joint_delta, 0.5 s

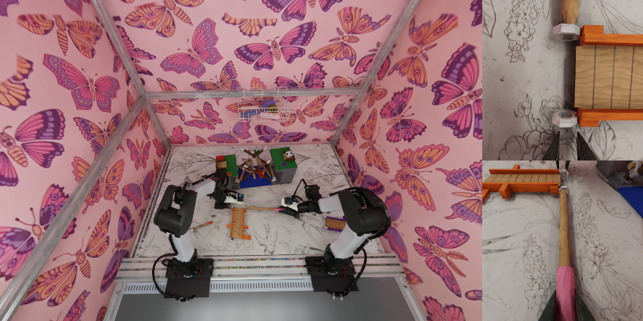R joints 7 99 30 4 -57 -66, 254 -131 18, 12 86 -49, 99 -10 7, 17. L joints -20 103 59 -41 19 75, 281 144 18, -4 -34 -94, -99 10 1, 15. Camera -121 73 886, 64 0 -77, -2 -100 -1

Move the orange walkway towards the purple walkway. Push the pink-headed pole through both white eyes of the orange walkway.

R500493516459510481483 L494504511501502494499
